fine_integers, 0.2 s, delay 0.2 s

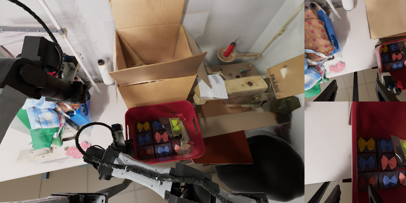R 241 150 175, 58 -8 -81, 14 -97 20, 45. L 355 291 414, 32 -1 -95, -5 -100 -1, 62. Camera 112 30 850, 45 0 -89, 0 -100 0
24150,15041,17481,28456,2916,8894,4496,35455,29069,41358,30949,-850,5149,6203

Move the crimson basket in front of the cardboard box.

21510,11908,25681,28508,2755,8993,4518,35454,29071,41368,30949,-849,5154,6228
